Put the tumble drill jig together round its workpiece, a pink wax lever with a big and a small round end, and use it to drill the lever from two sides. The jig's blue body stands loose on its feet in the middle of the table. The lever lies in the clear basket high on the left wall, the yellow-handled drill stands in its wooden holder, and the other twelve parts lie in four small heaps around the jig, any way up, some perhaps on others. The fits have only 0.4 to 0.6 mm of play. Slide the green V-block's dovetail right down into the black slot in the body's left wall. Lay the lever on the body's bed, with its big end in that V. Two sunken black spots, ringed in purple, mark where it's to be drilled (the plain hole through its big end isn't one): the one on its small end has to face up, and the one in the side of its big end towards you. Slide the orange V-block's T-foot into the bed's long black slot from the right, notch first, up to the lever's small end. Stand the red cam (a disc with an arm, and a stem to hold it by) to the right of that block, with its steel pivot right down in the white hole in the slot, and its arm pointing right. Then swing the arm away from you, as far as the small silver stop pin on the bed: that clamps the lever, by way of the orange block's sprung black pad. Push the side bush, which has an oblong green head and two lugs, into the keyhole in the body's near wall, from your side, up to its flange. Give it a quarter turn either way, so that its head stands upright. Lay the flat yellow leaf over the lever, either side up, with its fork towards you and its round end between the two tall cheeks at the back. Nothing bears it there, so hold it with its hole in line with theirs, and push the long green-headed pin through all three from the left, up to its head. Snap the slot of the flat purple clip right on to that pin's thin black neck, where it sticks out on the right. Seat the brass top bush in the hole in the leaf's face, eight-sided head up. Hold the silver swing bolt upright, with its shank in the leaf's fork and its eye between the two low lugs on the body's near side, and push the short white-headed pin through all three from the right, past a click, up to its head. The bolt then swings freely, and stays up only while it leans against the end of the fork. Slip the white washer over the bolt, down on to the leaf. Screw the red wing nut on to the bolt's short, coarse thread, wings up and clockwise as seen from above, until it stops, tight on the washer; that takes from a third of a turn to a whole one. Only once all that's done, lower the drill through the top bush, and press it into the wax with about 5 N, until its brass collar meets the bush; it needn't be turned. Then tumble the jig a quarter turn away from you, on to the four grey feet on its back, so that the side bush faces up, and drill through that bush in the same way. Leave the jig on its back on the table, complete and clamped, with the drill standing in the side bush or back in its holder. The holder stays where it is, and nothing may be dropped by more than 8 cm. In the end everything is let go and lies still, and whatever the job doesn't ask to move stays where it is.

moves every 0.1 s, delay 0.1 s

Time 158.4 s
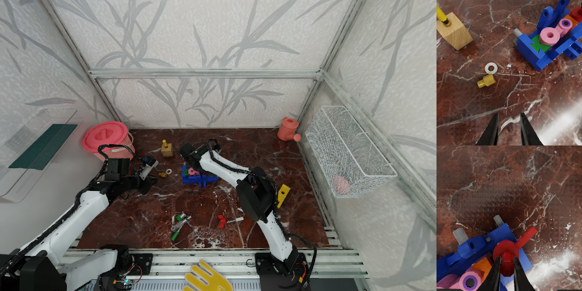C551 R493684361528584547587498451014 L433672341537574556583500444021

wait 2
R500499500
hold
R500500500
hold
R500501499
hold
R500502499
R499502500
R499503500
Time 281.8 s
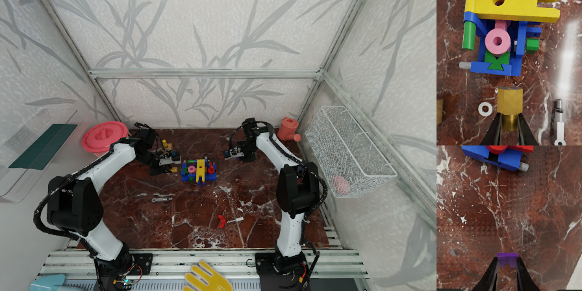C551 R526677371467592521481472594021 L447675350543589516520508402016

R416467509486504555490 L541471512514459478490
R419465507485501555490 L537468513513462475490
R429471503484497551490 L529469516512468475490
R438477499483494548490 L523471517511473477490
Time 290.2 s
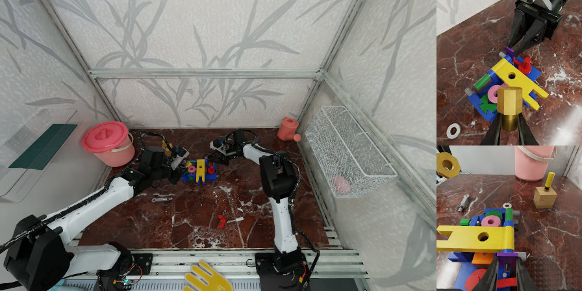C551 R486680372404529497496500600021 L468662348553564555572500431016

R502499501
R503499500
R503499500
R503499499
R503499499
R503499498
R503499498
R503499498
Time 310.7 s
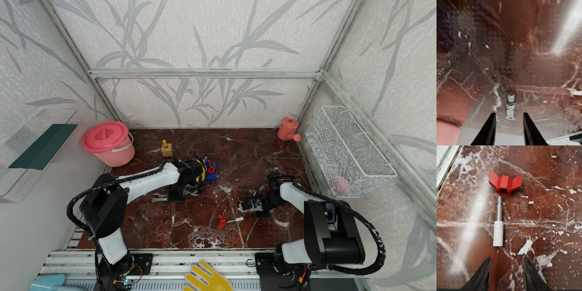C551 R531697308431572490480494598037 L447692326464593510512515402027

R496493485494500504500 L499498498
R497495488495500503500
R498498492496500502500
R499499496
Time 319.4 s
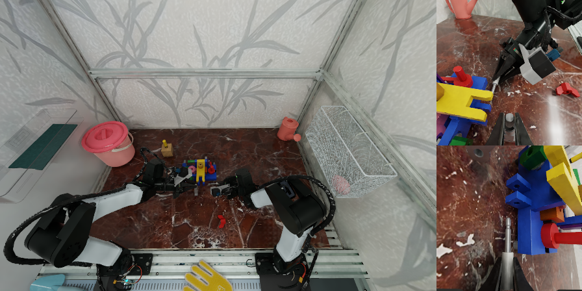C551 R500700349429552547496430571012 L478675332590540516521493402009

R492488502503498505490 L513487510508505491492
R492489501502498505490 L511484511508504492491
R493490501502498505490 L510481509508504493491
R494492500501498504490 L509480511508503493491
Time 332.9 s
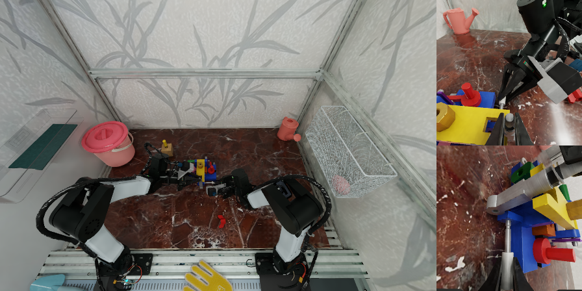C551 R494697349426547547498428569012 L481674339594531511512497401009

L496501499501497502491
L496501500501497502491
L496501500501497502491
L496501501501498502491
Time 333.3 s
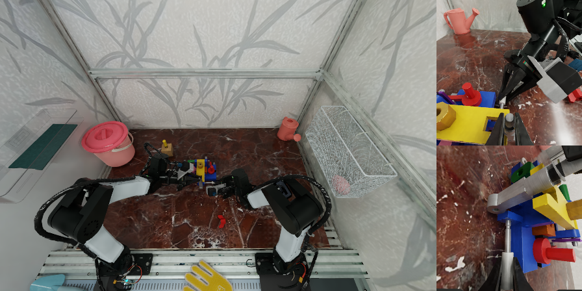C551 R494697349426547547498428569012 L481674339594531511513497401009

L496500501501497502491
L497500502501497502491
L497500503500497502491
L497500503500497502491
L497500504500497502491
L497500505500497502491
L497500505501497502491
L497500506501498502491
L498500507500497502491
L498500508500497502491
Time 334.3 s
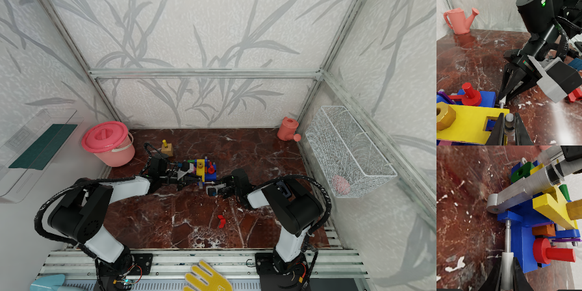C551 R494697349426547547498428569012 L481674339594532511512497401009

L498500509501497502491
L498500511501497502491
L498500512501497501491
L498500514501497501492
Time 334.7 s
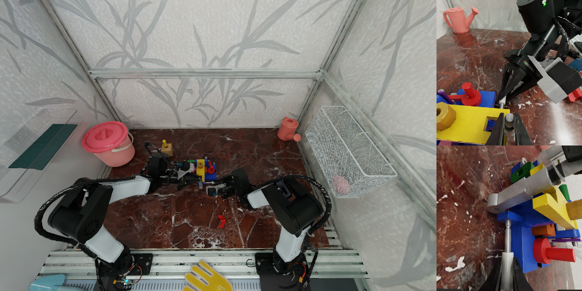C551 R494697349426547547498428569012 L481674339594532510512497401009

L498499515502497501492
L497498516502497501492
L496497517503496502492
L496497518504496502492
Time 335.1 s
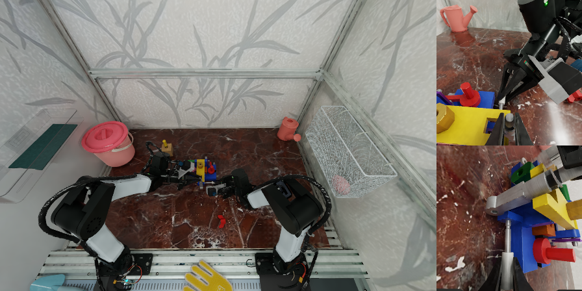C551 R494697349426547547498428569012 L482674339594532508511494401009

L496497517505496502492
L496497517506496502492
L496498516506495502492
L496498516506495502492
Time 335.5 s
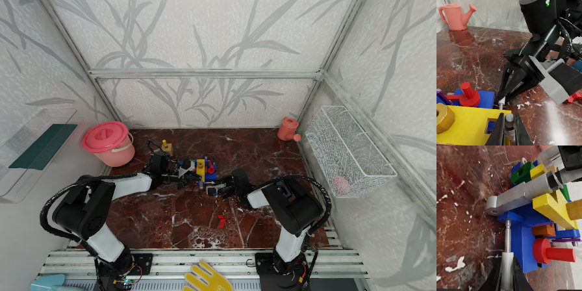C551 R494697349426547547498428569012 L482674340594532507510492401009

L496497516506495501492
L496497516506495501492
L496497515506496501492
L500500500500500500492
hold
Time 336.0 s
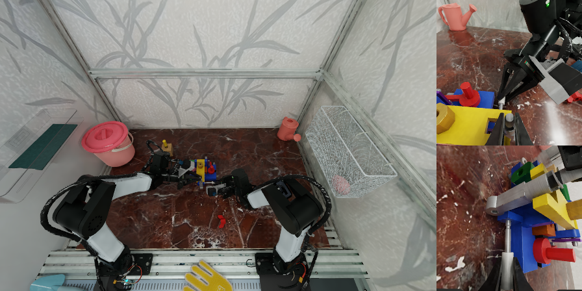C551 R494697349426547547498428569012 L482674340594532507510492401009

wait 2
L499500501
hold
L498500501500501500492
L498500502
L498500502
L497500502
L497500502
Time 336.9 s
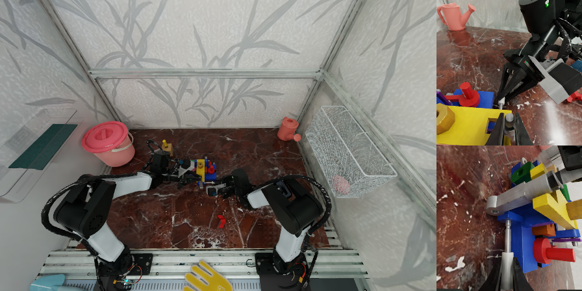C551 R494697349426547547498428569012 L482674340595532506509491401009

L497500502
L497500503
L497500503
L497500503
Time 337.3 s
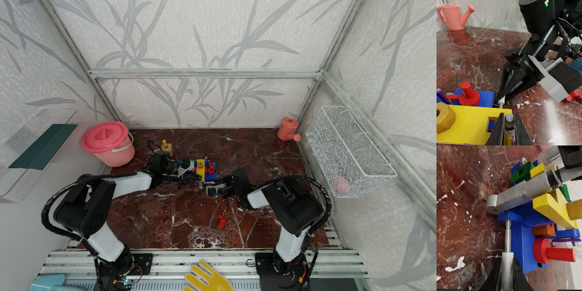C551 R494697349426547547498428569012 L481674340595532506509491401009

L497500503
L497500503
L498500502
L498501500
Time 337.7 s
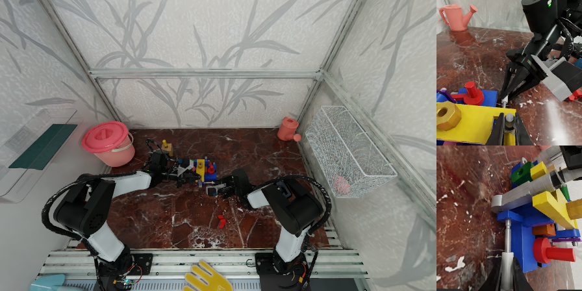C551 R494697349426547547498428569012 L480674341594532507509493401009

L497501500
L497501500
L496501500
L497501500
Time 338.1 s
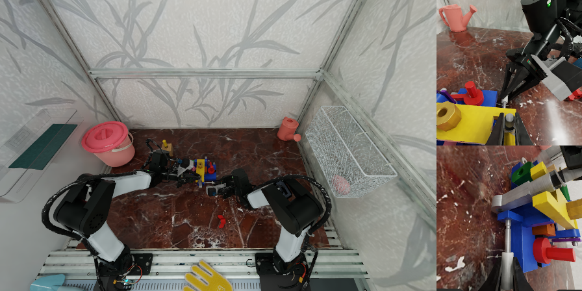C551 R494697349426547547498428569012 L480674341594532506509493401009

L500500500500500500492
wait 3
L500500499501499500492
L501500498502498500492
L502499497503497501492
L502499496504496501492
L502499498504496501492
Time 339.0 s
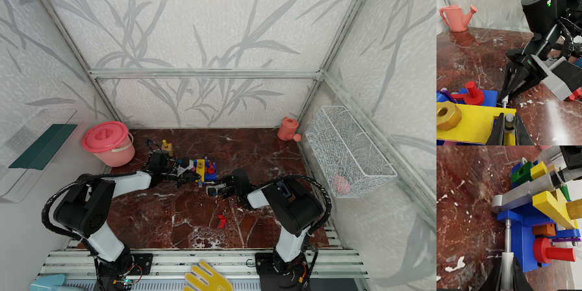C551 R494697349426547547498428569012 L480674341594532507510494401009

L502499500503497501492
L501499500
L501499499
L501500497
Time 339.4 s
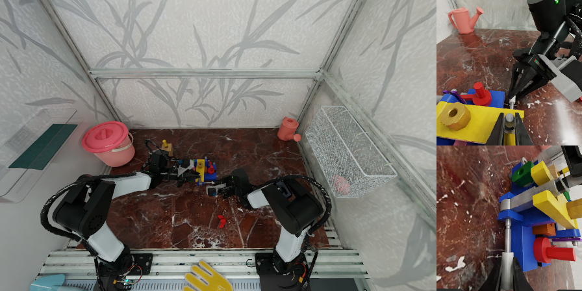C551 R494697349426547547498428569012 L481674344594533513514500401009

L501501497496501500491
L501502497496501500491
L501502497496501500491
L501502497496501499491
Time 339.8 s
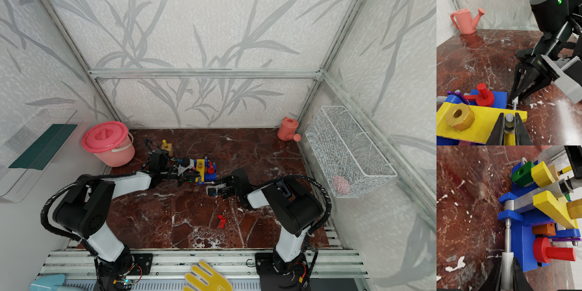C551 R494697349426547547498428569012 L481674345593533514514501401009

L501502497496501499491
L501502497496501499491
L501502497496501500491
L501502497496501500491
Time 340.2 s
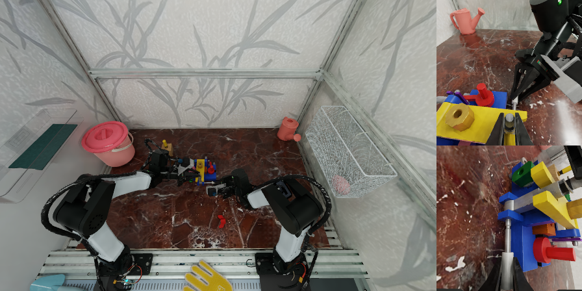C551 R494697349426547547498428569012 L481674345594533513514500401009

L501502497497501500491
L501502497
L501502497
L501502497
L501502497
L501502497
L501501497
L501501497
L501501497
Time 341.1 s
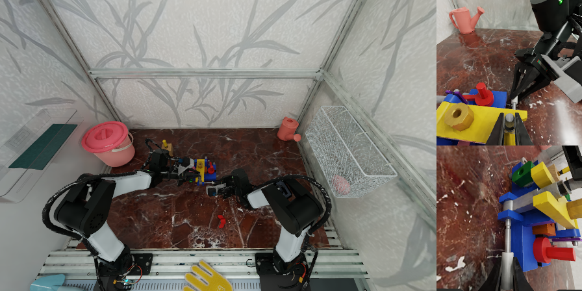C551 R494697349426547547498428569012 L481674345594533513514499401009

L501500497
L501500497
L501501497
L501500497
L501500497
L501501498
L500500498
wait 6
R499500500
L500500498498500500491
R498500500 L501500498
R497500500
R497500500
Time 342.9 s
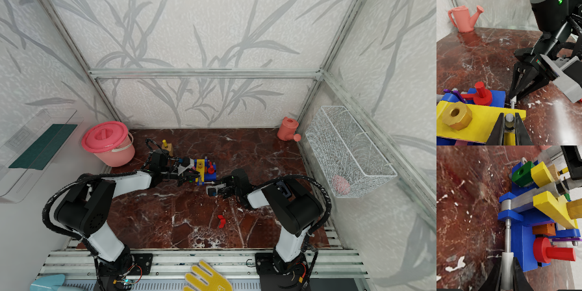C551 R494697349426547547498428569012 L481674344594533512514497401009

R496500500 L500500500498500500491
R496500500
R496500500
R496500500
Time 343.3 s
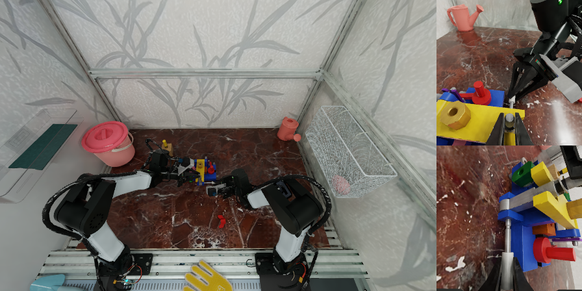C551 R494697349426547547498428569012 L481674344594533511514496401009

R496500500
R496500501
R497500501
R497500501
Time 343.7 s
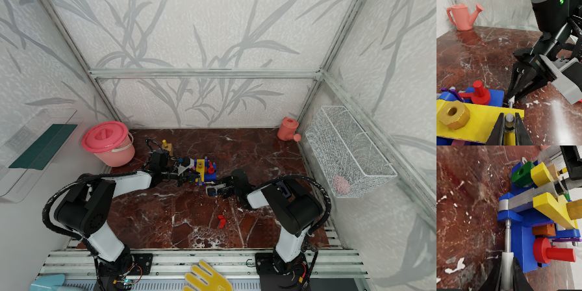C551 R494697349426547548498428569012 L481674344594533511514495401009

R498500500
hold
hold
hold
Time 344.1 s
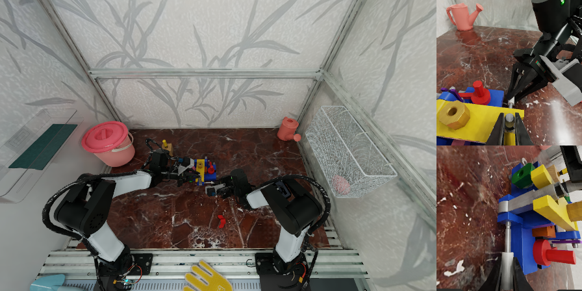C551 R493697349426547548498428569012 L481674344594534511514495401009

hold
R499500500
hold
R498500500 L501499502
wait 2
R498500500
R498500500
R497500500
R497500500
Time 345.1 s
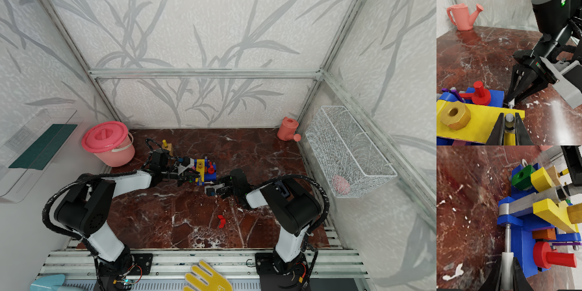C551 R493697349426547547498428569012 L481674344594534511514495401009

R496500500
R495500500
R495500500
R495500500
R497500500
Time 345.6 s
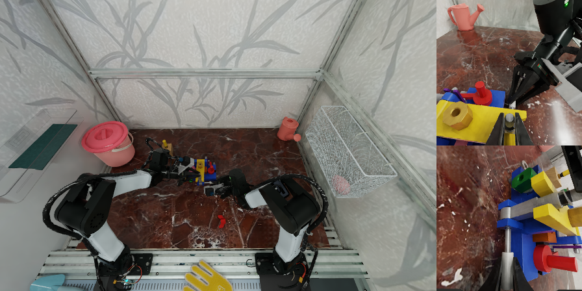C551 R491697349426547547498428569012 L481674345593534512514495401009

R497500500
R497500500
R497500500
hold
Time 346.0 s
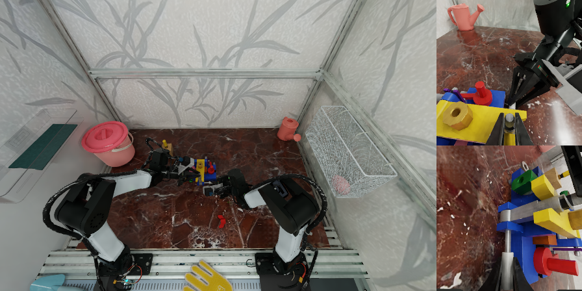C551 R491697349426547547498428569012 L481674345593534512514495401009

hold
hold
hold
R500500499500500501508
R501501499500500503500
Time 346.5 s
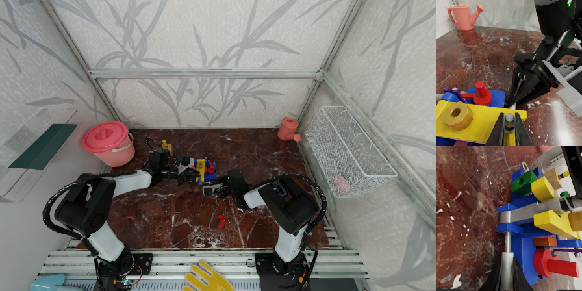C551 R490697349426547547498428569012 L481674345593534512514495401009

hold
hold
R500500499
R499500498
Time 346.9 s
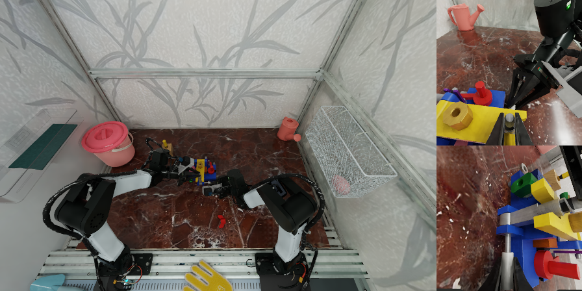C551 R490697349425546547499428569012 L481674345593534512514495401009

R496500499
R494500499
R492500499
R492499499
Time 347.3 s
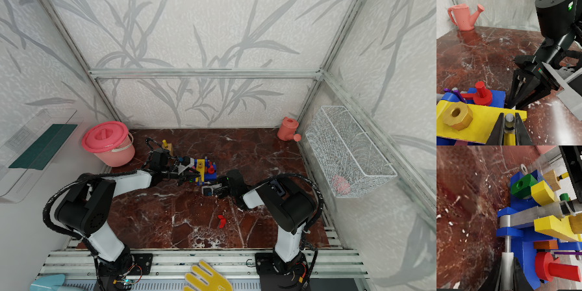C551 R489697349425546548500428569012 L481674345594534512514495401009

R491500499
R490500499
R488499499
R488499499
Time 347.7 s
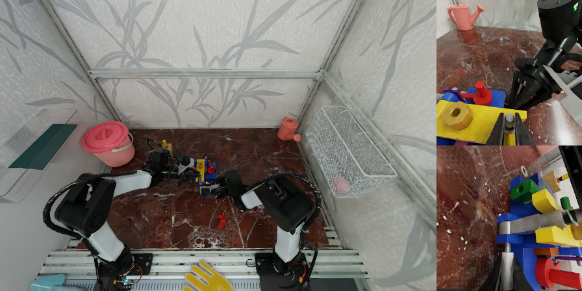C551 R487697349425546548500428569012 L481674345594534512514495401009

R490499499
R493500499
R495500499
R496500499
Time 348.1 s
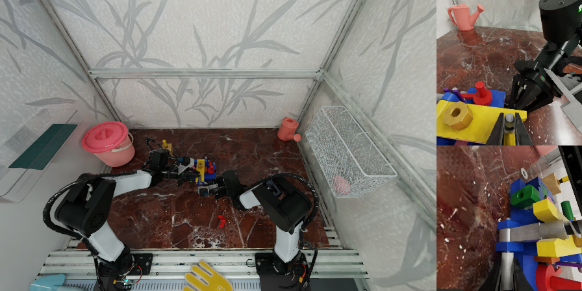C551 R485697349425546548500428569012 L481674345594533512514495401009

R497499499
R497500499
R497500499
R497500499
R498500499
R498500499
R498499499500499500514 L499500501
R498500499500499500512 L499500501498500500491
R500500500500499500507 L500500502497500500491
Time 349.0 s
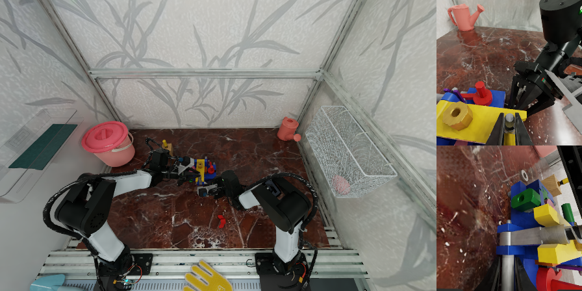C551 R483697348424545547500428569021 L481674345594533512514495401009

R504501503 L501500502496500500491
R514499501 L501500502496500500491
R524497499 L501500502496500500491
R521497497 L501500502496500500491
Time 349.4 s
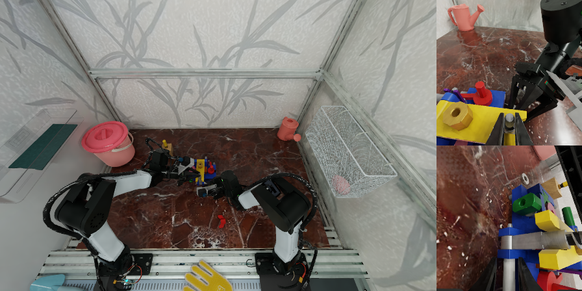C551 R483697348423545546499428569025 L481674345594533512514495401009

R526496495 L501500502496500500491
R523491495 L501500502496500500491
R525491494 L501500501497501500491
R520493496
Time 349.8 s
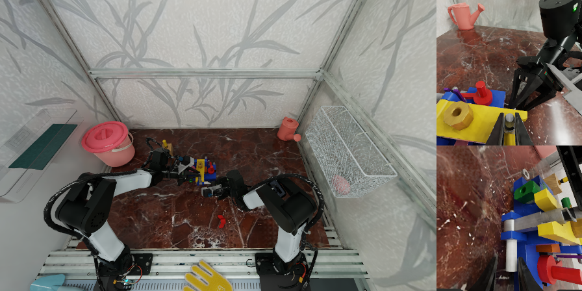C551 R489697347423545545499429570025 L481674345594534511514493401009

R518496496
R516498495
R518498495
R518496495
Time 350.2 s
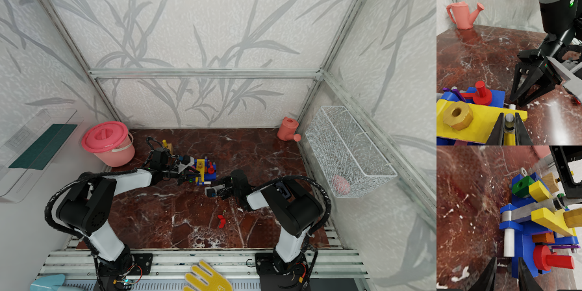C551 R492696347423545545499429570025 L481674345594534510514492401009

R518495495
R517496495
R516498495
R513499496
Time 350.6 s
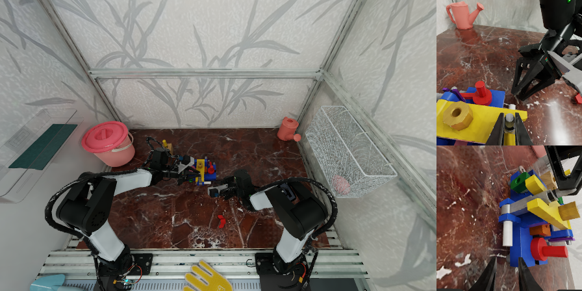C551 R495694346423544545500428570025 L481674345594534510513492401009

R510500496
R509499496
R509499497
R509499497
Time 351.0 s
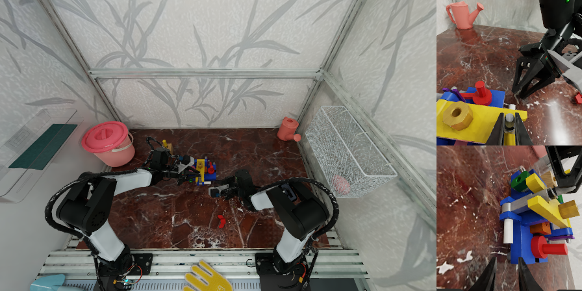C551 R496694346423545545499428570025 L481674345594534510513492401009

R507499498
R504499499
R503501499
R502501500
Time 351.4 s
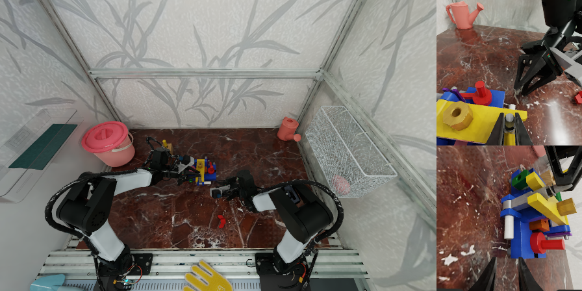C551 R498694345423545546499428569025 L481674345594534510513492401009

hold
hold
hold
R495494502495502498540 L500500500500499500514
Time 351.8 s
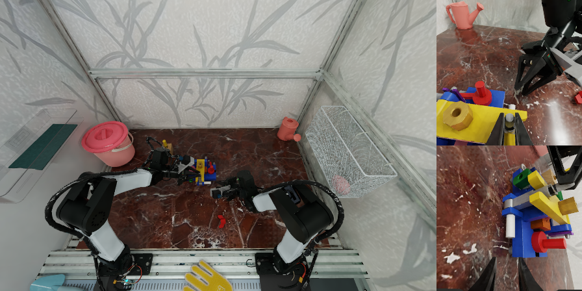C551 R498694345423545546499428569025 L481674345594534510513492401009

R489488502491502496540 L500500500500499500514
R483476500486503494526 L500500501500499500512
R479468497482504492507
R483469484477505489500
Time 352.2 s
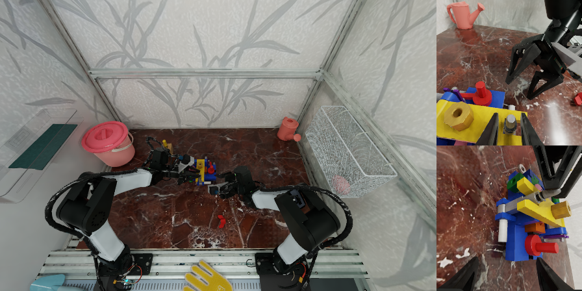C551 R495688346425550544497432573068 L481673345594533510514491401022

R490476474473507485500
R496487461469508480500 L485497498
R500494454467509476500 L471493497
R506503445466511470500 L461492503496496506500
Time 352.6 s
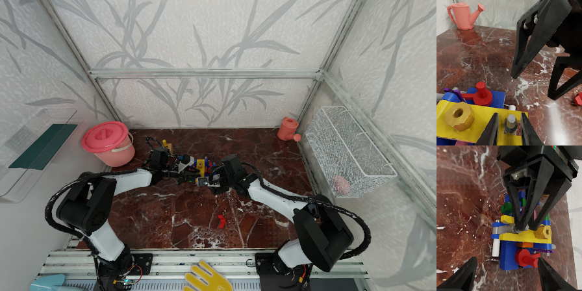C551 R488675340432565535493447585070 L480674346594533510514491401022

R511509439466512464500 L458490508493491511500
R521518434469513457500 L464494516487485518500
R530527431472513452500 L466503521481478525500
R540542436478513451500 L461515520476473531500
